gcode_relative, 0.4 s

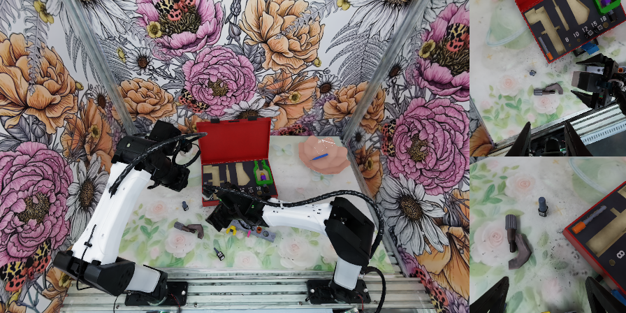R 249 117 111, 35 59 -73, 84 -53 -3, 83. L 252 217 304, 31 -13 -94, -41 -91 0, 34. Camera -137 54 881, 65 -1 -76, -1 -100 1

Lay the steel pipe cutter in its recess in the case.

T1 G91 G1 X-28.2 Y27.9 Z-63.6 A-0.8 B-1.6 C6.1 S82.0
T2 G91 G1 X0.0 Y0.0 Z0.0 A0.0 B0.0 C0.0 S33.6
